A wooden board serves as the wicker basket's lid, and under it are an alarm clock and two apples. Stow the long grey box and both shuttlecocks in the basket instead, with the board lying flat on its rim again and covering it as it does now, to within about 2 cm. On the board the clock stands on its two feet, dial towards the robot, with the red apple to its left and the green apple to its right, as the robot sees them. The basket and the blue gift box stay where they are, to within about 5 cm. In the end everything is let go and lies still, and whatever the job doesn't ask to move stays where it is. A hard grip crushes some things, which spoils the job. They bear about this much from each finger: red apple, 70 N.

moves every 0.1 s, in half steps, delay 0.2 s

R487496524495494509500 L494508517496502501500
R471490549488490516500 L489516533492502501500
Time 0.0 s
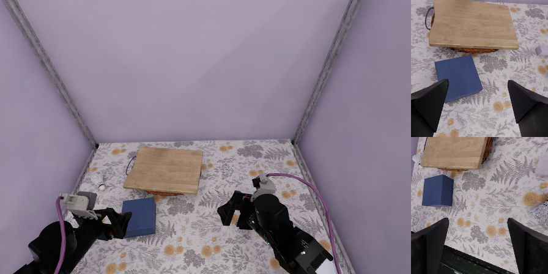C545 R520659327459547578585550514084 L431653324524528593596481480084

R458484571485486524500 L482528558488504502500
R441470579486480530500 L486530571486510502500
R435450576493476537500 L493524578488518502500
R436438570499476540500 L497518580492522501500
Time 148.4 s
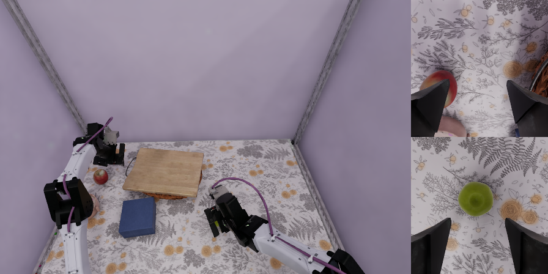C545 R513702338468572561588499547077 L388701406502588547600500494081

L447452448498466500500
L447472444494466497500
L436468437498460498500
L436458449508460501500
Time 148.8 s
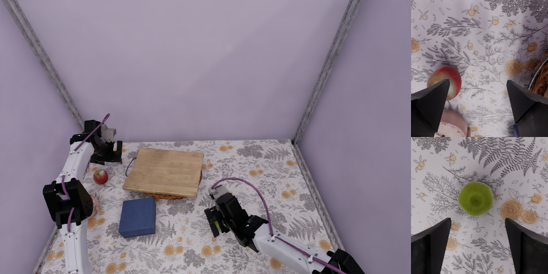C545 R513702337468572561588499547077 L384698402498590543600501503081

L444460450510462501500
L459456472512470502500
L469468492516478502500
L478484497514484502500
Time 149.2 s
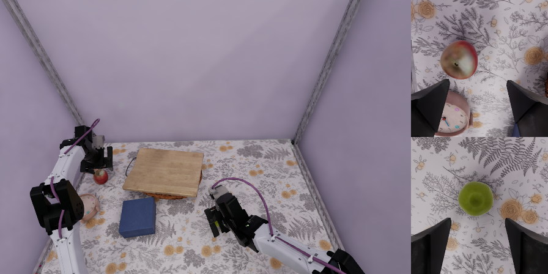C545 R513702337468572561588499547077 L376698394491591540598501518081

L485496492510486501500
L485492492510488501500
L482484496514488502500
L480478497514488502500
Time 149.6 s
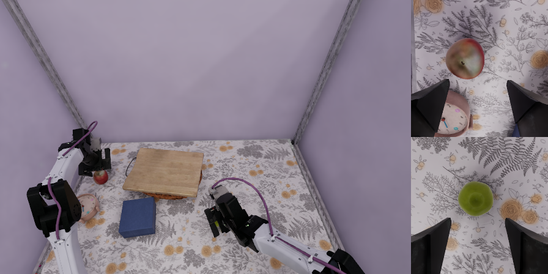C545 R513702337468572561588499547077 L375701393490591540598501522081

L480476497514490502500
L482472500514490502500
L484474496514490502500
L487472494512492502500
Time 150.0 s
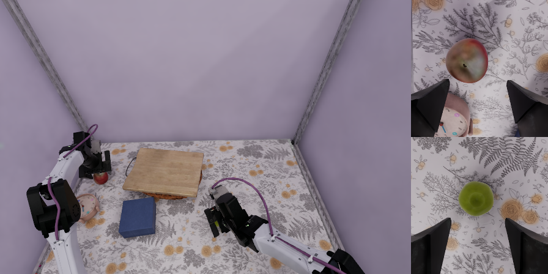C545 R513702337468572561588499547077 L374704393489591540597501524081

L488466496512492502500
L488460500512492502500
L488460498512492502500
L488460498512492502500
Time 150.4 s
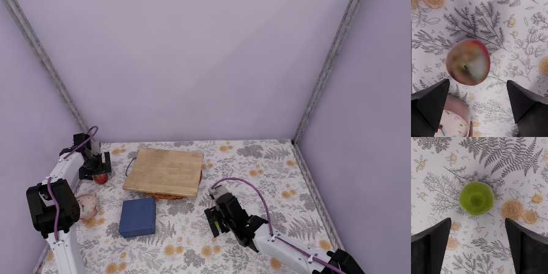C545 R513702337468572561588499547077 L373706392488591540597501525081

L488460498512494502500
L490462499510494501500
L492472501508496501500
L498490500
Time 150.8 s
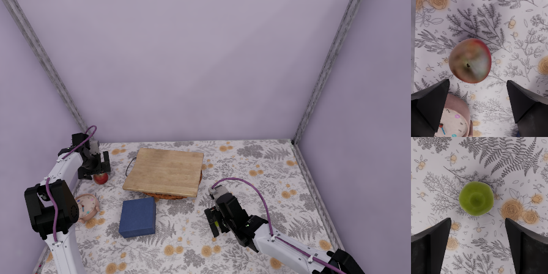C545 R513702337468572561588499547077 L373703392487590543596501527081

L502508498
L505516497
L505512497
L504510499
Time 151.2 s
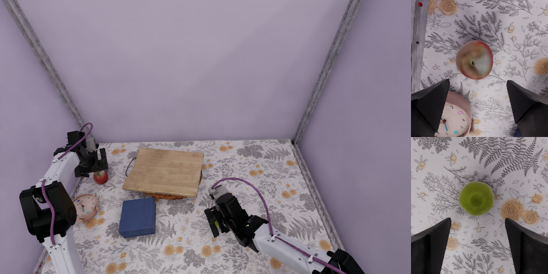C545 R513702337468572561588499547077 L372699393486588546596500529081

L504510499
L502510498
L502510498
L502508498
L502508498
R495498503 L494508499
R493496505 L488506500
R493496505 L485530508
R493496505 L484554516
R488516516 L480574526
R480538528 L479584533
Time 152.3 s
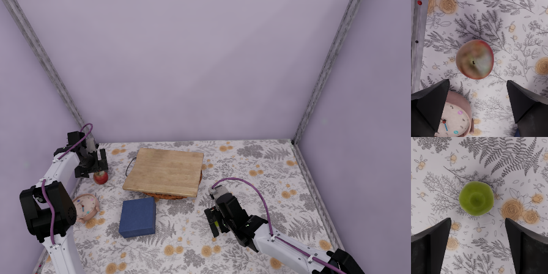C545 R513702337468573561588500547077 L371702392486588545596500529081

R474556539 L481576534
R474560545 L481564532
R476550541505498505500 L485536524506502503500
R477542537507498505500 L485518520506502503500
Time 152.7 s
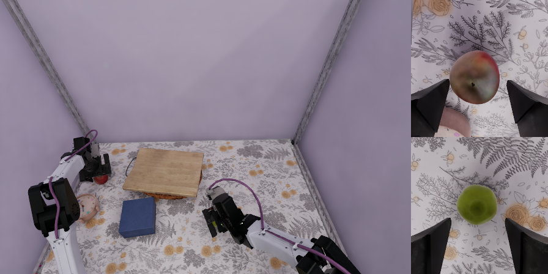C545 R511709340469575559588499547077 L370713395487590542596500529081

R484522526507498505500 L488506513
R489508519507498505500 L488504511
R496496512506498503500 L489506509
R499494508 L489506507
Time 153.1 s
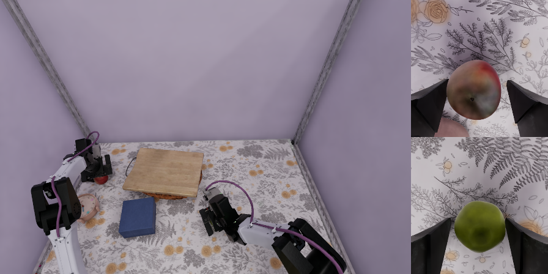C545 R508717344468574559588500547077 L370715397486589544596500529081

R501498504 L489504507
R501498504 L493502507
R502498502 L497496506502502500460
R502498502 L499492508502500500460
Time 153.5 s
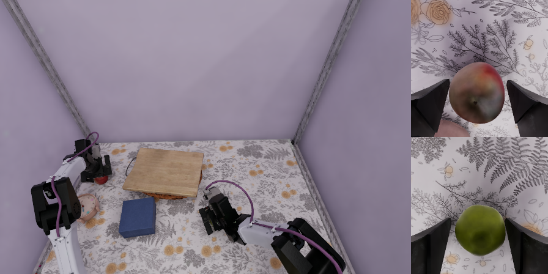C545 R508716345467573560588500547077 L368717396486589543596501529081

R500498500502498500460 L501488508504500501460
R500498500500498500460 L501488508504500501460
R500498500500500500460 L501464504502500500460
R500496500500500500460 L501440504502500500460
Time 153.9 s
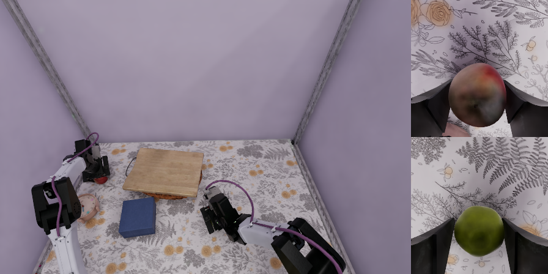C545 R508716345467573560588500548058 L368717397486589543596501529065

R500470500500500500460 L501416504
R500444500500500500460 L502406498
R500416500 L506432489
R495390505 L508460483
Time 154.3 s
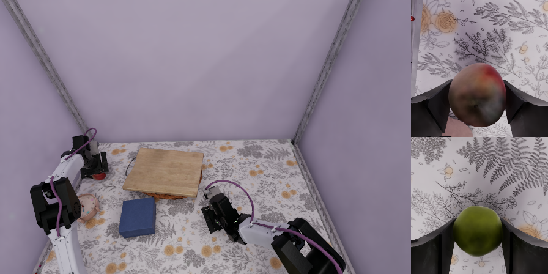C545 R508716344467573560588500548058 L367710399486588546596501529065

R495398507 L509484479494500499490
R500410500 L509488481
R507426493495500495490 L506484487
R508434489495500495490 L506484489
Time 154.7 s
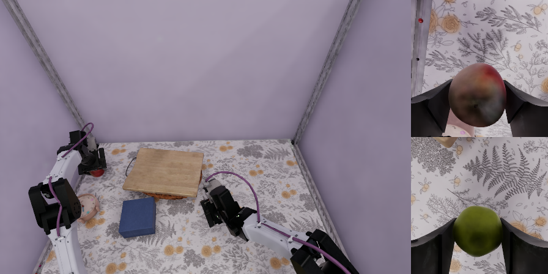C545 R507700346465570562588500548058 L367706399486588545596501529065

R505440493 L506484489
R505444493 L505484491
R505450495 L505484495
R503452496 L503482496
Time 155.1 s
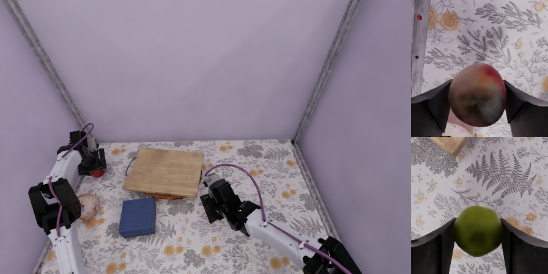C545 R507693345467572561588500548058 L368706398486589543596501529065

R500452498 L502484498
R500454500 L500490500
R500456500
R500456500 L500504502
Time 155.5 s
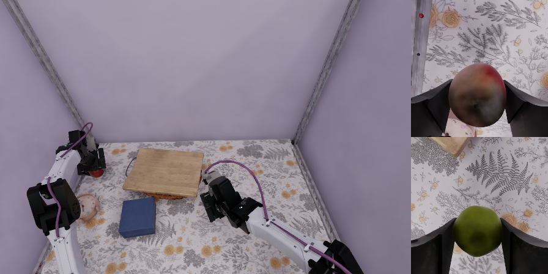C545 R508690345467573560588500548058 L368704397486589544596501529065

R500456502 L500506502
R500458502 L500506502
R498464502 L500506502
R498468502 L500506502
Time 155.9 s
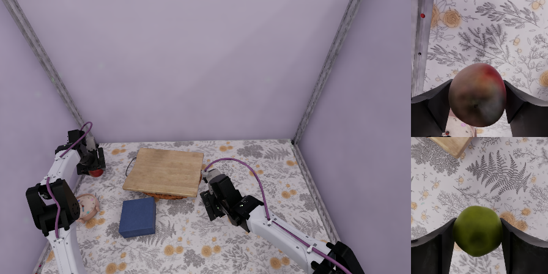C545 R508687345468574559588499548058 L368703397486588545596501529065

R498472502 L500506502
R498470502 L500506502
R497470504 L500506502
R497472504 L500506502
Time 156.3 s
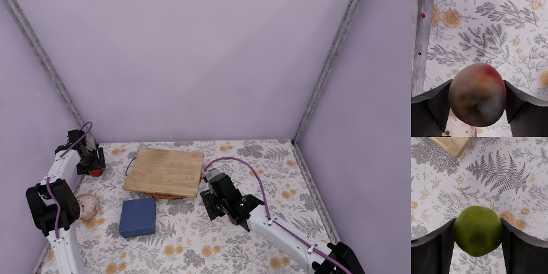C545 R508687345468574559588499548058 L368703397486588545596501529065

R498482502 L500506502
R500496500 L500506502
R500504498 L500506502
R500506498 L500506502
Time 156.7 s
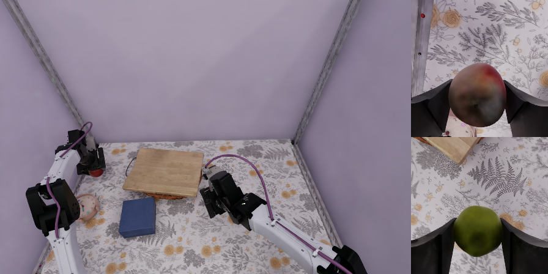C545 R508683345466572561588500548058 L368703397486588545596501529065

R500504500 L500506502
L500506502
L500504502
L500504502
L500506502
L500504502
L498504500
R485494522 L506476501502502500490
R470484542 L512446500504502501490
R467482548 L514438500
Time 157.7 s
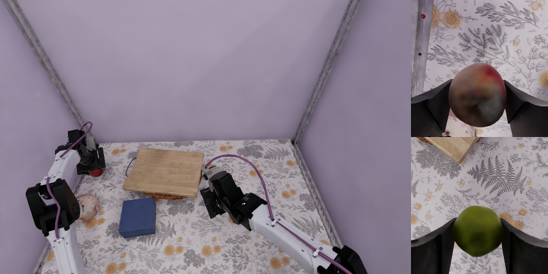C545 R508683345467572561588500548058 L368703398486588545596501529065

R464484554 L524414499506504501490
R467488552 L537396497508506501490
R459486561 L545386492508508501490
R469492548 L540394487508506501490
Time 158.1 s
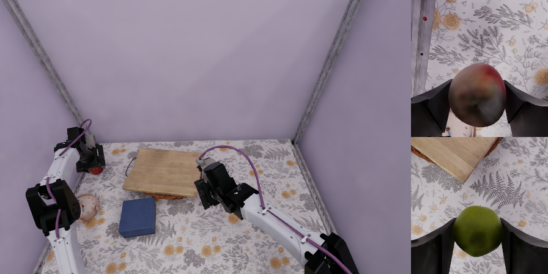C545 R502679353466571562588500548058 L369699398486588546596501528065

R469496548 L551390485510508503490
R469500550495500495490 L561390480510510503490
R461498563 L573384480510512503490
R469504550 L563396484510510501490
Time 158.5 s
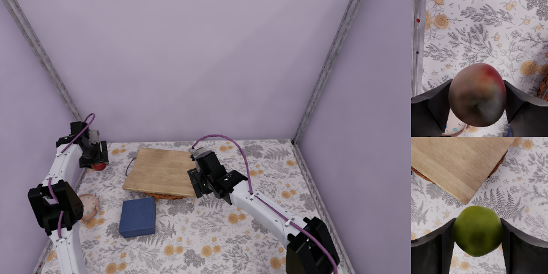C545 R495675363466571562588500548058 L377691398488588547597501523065

R473514547494500497490 L569408483508510501490
R473516549495498495490 L573422480506510501490
R463514564 L584430475502512500490
R469516550 L564434476504508501490
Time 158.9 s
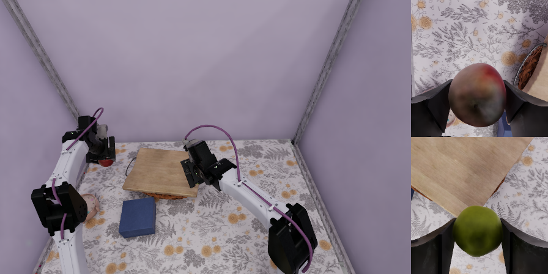C545 R489674372467571562588500547058 L388684399492587548599501514065

R471526547494498497490 L574436478504510499490
R473532547494498497490 L576438478504510499490
R465530562 L584440477504512499490
R473532549 L566440479506508499490
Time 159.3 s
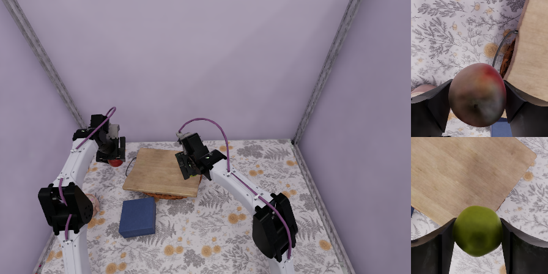C545 R483675382467571562588500548058 L401683397496589546600502506065

R483542532495498495490 L569444479506508499490
R491548519495498495490 L574446478506508499490
R489550521 L584452477504510499490
R489542521 L564454476504506499490
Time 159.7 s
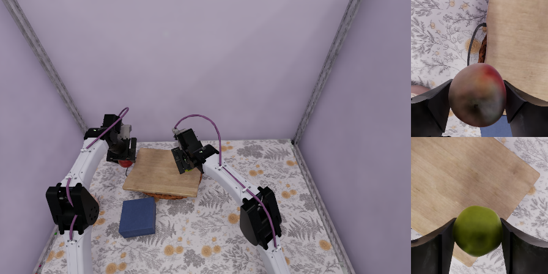C545 R479679389467571562588500547058 L411683397499589545600501499065

R492530517 L545484478504504499490
R494512513 L525512481504500499490
R494498511 L506516485
R494496511 L497496495508496497490
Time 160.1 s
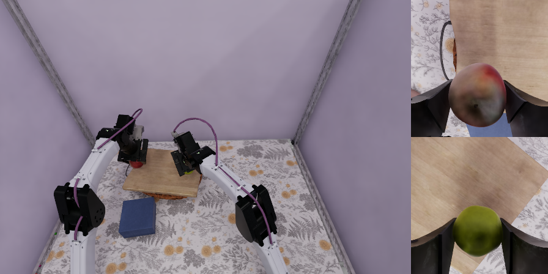C545 R478685390469574559588499548058 L423685395502590544600501492065

R494496511 L499468508512496498490
R494510511 L499472508515496496490
R495526509 L498490502512496498490
R497538506 L498502498510496497490
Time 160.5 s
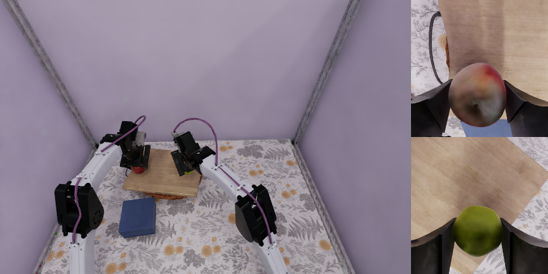C545 R478685390468574560588499548058 L423691393502591542600501492065

R502554500 L496502497508496497490
R505546497 L498492500508496497490
R502530498 L498492500506496499490
R502518498 L498492500504496499490
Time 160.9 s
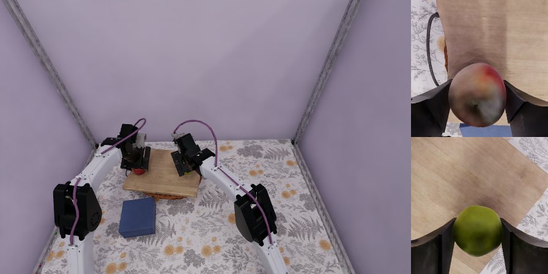C545 R477688392467572561588500548058 L423693393502590544600501492065

R503520496 L498492500
R505522493496500497520 L498492500504496499517
R505522493494500497520 L498492500504496499517
R503514494496500497519 L498492500504496499517
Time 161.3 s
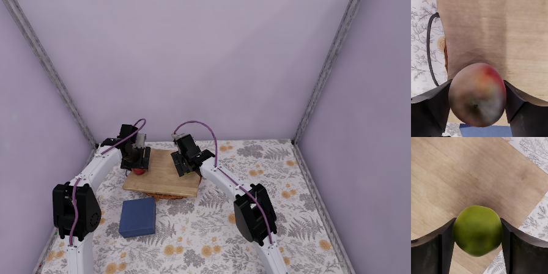C545 R477689392467571561588500548058 L423693393502589545600501492065

R500504498 L497488495
R502504498 L497484494
R502504498 L497486494
R502504498 L497490494
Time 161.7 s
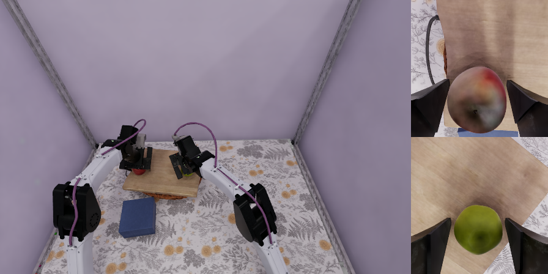C545 R477691391467572561588500548077 L423694394502588547600501493081

R506480489 L498472488
R511456481 L497454479
R516428472 L498428473
R519398464 L497402475
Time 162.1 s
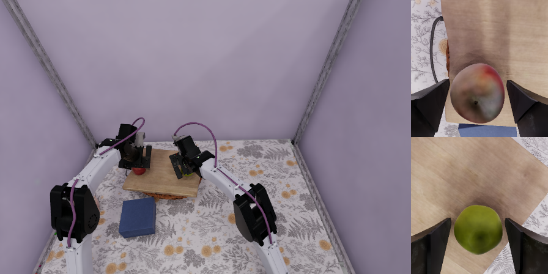C545 R478691391467573560588500548077 L423691393502588547600501494081

R514392474 L498414482
R506394483509500507500 L500446484
R501410490511500508500 L500482484
R501432492509500507500 L499504490492500501500
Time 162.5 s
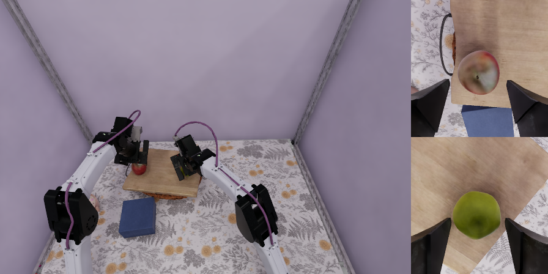C545 R480687388469576557588499548077 L423678391502587550600501494081

R501442492507500505500 L501506496494502501500
R501442494507500505500 L502504500
R499444494507500505500 L502504502
R498452498507500505500 L501510504
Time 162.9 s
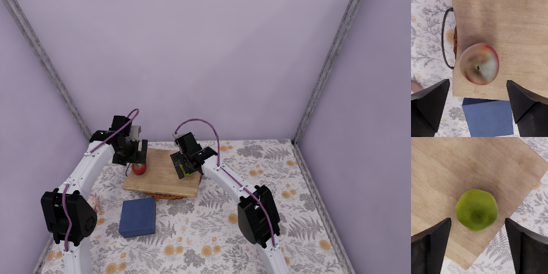C545 R480685387469575558588499548077 L422678389502588548600501494081

R500470502505500505500 L502516502
R500494502 L502516502
R500512502 L502518502
R498518502 L502514502
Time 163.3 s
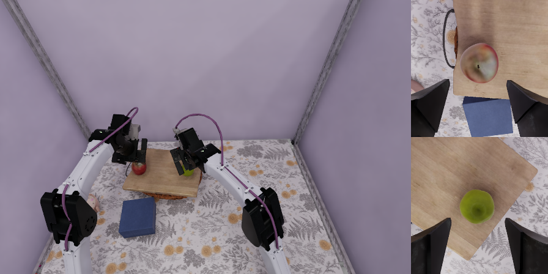C545 R481677387467572561588500548077 L422677390502588548600501494081

R498518502 L502506500
R498516502
R498516502
R498516502
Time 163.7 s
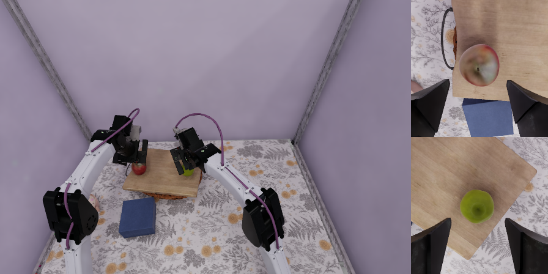C545 R481676387467572561588500548077 L422679390502588547600501494081

R498516502
R498516502
R498516502
R508488487 L499470492
R516460470 L498440484
R537444453 L475444476496506501500
R553430437 L451468471490512503500
R567416426 L431508460479518505500
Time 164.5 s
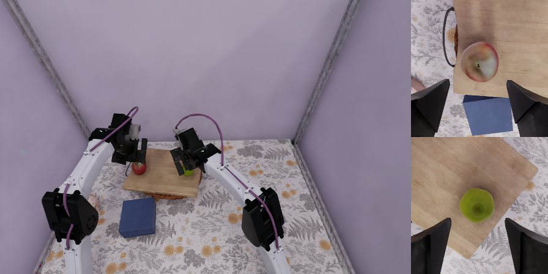C545 R481677386468574559588500548077 L422672390502587549600501494081

R573418421508500503500 L413532456473522506460
R577434426507500505500 L413540460475524507460
R583456429506500503500 L420546465475528507460
R561468450508500503500 L446544470479526503481
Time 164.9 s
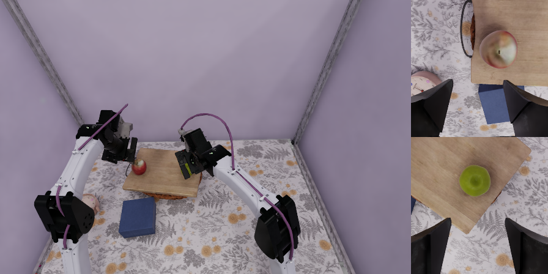C545 R491669374467574559588500548077 L410672385502591542599504487043

R557474453508500503500 L446552468477526503486
R555476451509498505500 L442556466475528503495
R567478441509498505500 L432560462473528502500
R557474451509498505500 L442554468476524501500
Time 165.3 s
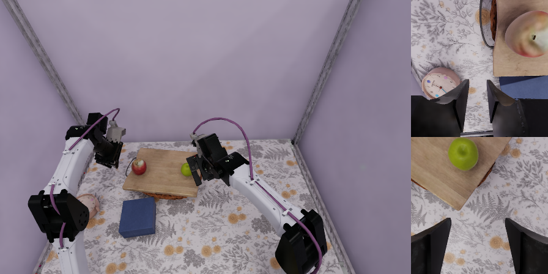C545 R500668366468574560588500547077 L400676383502593536597507476025

R557470453511498506500 L440554464476524501500
R555478451511496506500 L440554464476526501500
R565496438508496503500 L435554461474528500500
R556496447506498501500 L444548464476524499500
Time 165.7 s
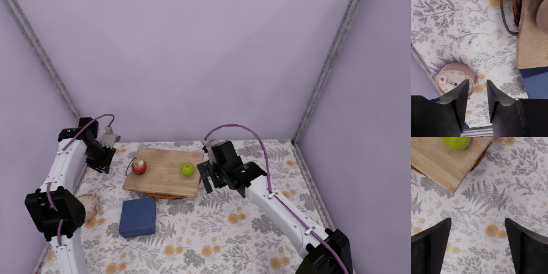C545 R509666359467572561588500547077 L391681381502596529594508467025

R551490453508498503500 L441550462476524499500
R549494454508496503500 L438544465478526501500
R558508445 L432538466478528501500
R546504458 L446532470482522500500
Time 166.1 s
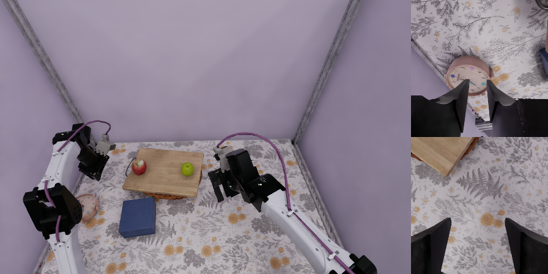C545 R518666351466570563588500547077 L379688376503598518589506455025

R524498473 L440534469480522501500
R506500485 L440532464479522503500
R504508488 L438532465479524503500
R504508488 L438532465479520503500
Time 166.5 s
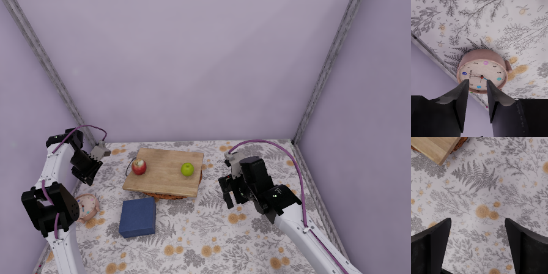C545 R524665347466568564588500547077 L370693374503599511584504446025

R503508490 L456522470484516502500
R504508488 L463516473486512502500
R503506490 L473510474488512502500
R503500492 L473512476488510500500
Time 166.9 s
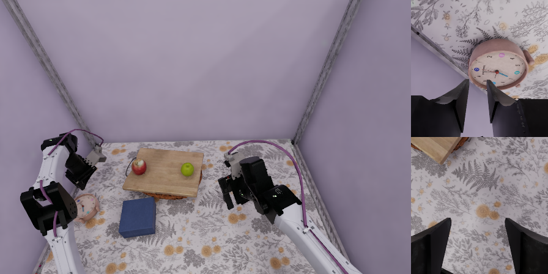C545 R524666346465569563588500548077 L362697372501600506580502439025

R501496496 L473514476486508500500
L475514476486506500500
L477514475486506500500
L481512473488504498500
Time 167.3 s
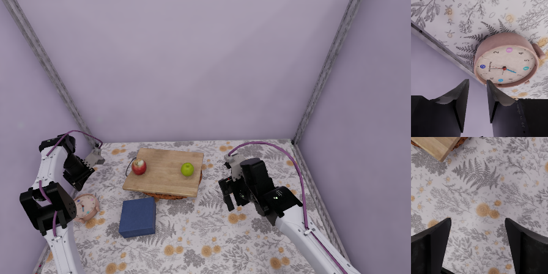C545 R524666345465569564588500548077 L359698372500600504577503436025

L481510473488504498500
L483508475490502499500
L489508478490502499500
L495506479490500497500
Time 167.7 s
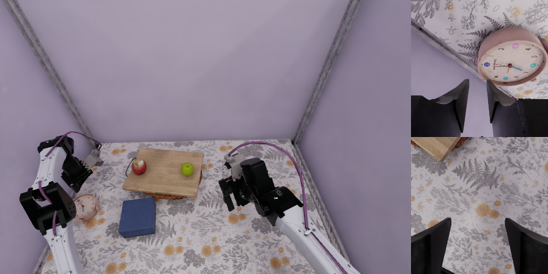C545 R524666345465569564588500548077 L356700371499600502575502434025

L498506482490500497500
L498506482490500497500
L498506482490498497500
L498504482492498497500
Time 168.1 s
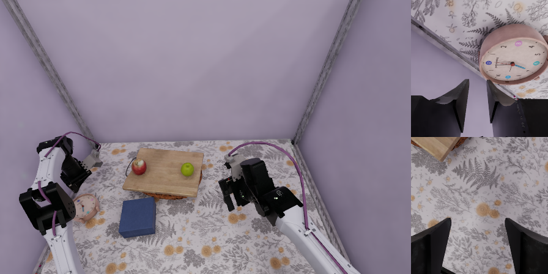C545 R524666345465569564588500548077 L356700371499600501574502433025

L498502486
L499500492
L501500496
hold
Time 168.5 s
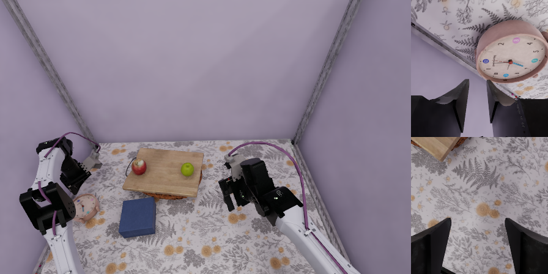C545 R524666345465569564588500548077 L355701368500600498575499433025

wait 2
L494518497
L489534494
L489550494
L488548502
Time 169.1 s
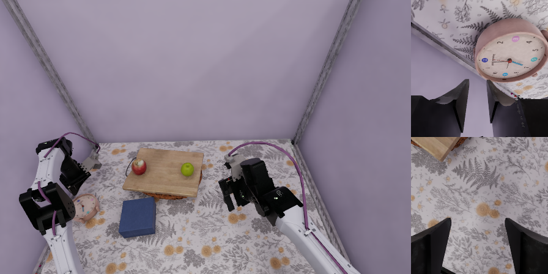C545 R524666345465569564588500548077 L355703367501600495575496434025

L486536512510500503500
L490528517511500506500
L492512517511500506500
L494506513510500503500
